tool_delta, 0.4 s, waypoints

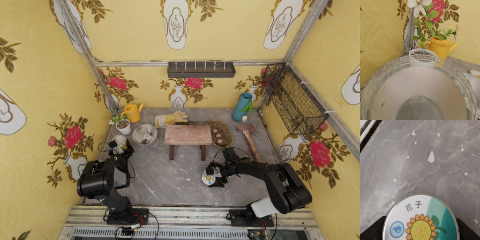R 146 870 281, -72 68 -9, -17 -4 98, 80. L -369 779 458, -31 11 95, 94 -15 32, 73. Camera 890, -2 77 63, 100 2 0

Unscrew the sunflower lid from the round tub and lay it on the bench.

R495491502503499504489 L477435509571499502489
